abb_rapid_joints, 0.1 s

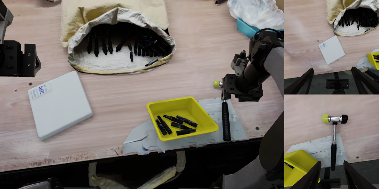R joints -15 98 76 -65 0 -9, 309 -307 93, 4 1 -100, -10 -99 -1, 56. L joints 13 77 99 -84 6 11, 278 283 301, 46 2 -89, 2 -100 -1, 92. Camera -8 0 698, 47 -2 -88, 0 -100 2
T_ROB_R: MoveAbsJ [-15.1,98.1,75.8,-64.6,-0.4,-9.2], vmax, fine, tool0;
T_ROB_R: g_MoveTo 56.3;
T_ROB_L: MoveAbsJ [13.3,77.4,98.8,-83.6,5.8,11.0], vmax, fine, tool0;
T_ROB_L: g_MoveTo 92.0;

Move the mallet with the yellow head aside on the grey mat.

T_ROB_R: MoveAbsJ [-15.7,100.2,75.1,-64.7,0.4,-8.8], vmax, fine, tool0;
T_ROB_R: g_MoveTo 56.0;
